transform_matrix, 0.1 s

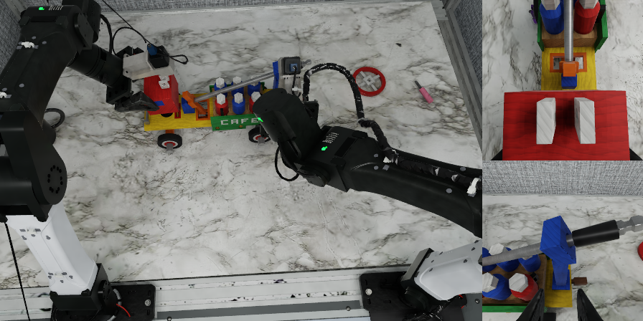R 360 -65 169, 87 2 -50, 2 -100 -1, 30. L 405 197 141, 4 -57 -82, -100 -3 -3, 70. Camera -24 27 790, 38 -1 -93, -5 -100 -1
right matrix: 0.501 0.023 0.865 0.360 0.007 -1.000 0.022 -0.065 0.865 -0.005 -0.501 0.169; gripper: 0.030
left matrix: 0.009 -0.999 0.040 0.405 -0.819 -0.030 -0.573 0.197 0.573 -0.027 -0.819 0.141; gripper: 0.070

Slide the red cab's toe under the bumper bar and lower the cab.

right gripper: 0.031
left matrix: 0.016 -1.000 0.012 0.399 -0.802 -0.020 -0.597 0.194 0.597 -0.001 -0.802 0.136; gripper: 0.029
